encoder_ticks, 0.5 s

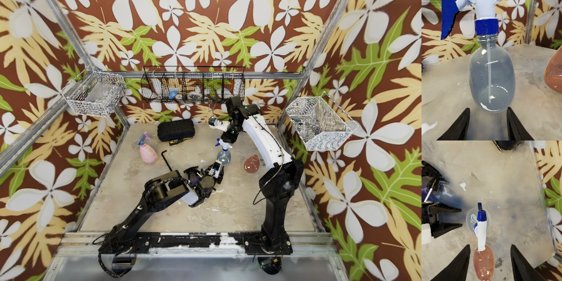R joints 18 115 122 -74 -4 -49, 432 -141 229, 32 19 -93, 89 -38 23, 52. L joints -58 139 62 71 -34 2, 367 -106 47, 90 -42 -10, -43 -90 -11, 47. Camera -48 -54 797, 62 -1 -78, 0 -100 1
2258,3353,3431,1201,2003,1488,52,1388,3629,2748,2857,1661,2075,47

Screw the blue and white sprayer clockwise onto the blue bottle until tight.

2272,3432,3545,1086,2049,1475,52,1368,3650,2799,2888,1595,2048,48
